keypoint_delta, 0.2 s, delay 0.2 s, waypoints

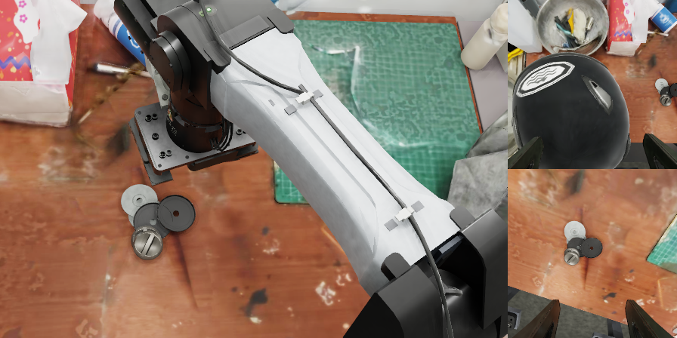R 4 634 313, -7 100 7, 92 3 39, 62. L -294 498 257, -5 88 47, 100 2 7, 92. Camera 798, 10 89 43, 99 -11 0

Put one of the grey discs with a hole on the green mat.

R463542506498500503498500504
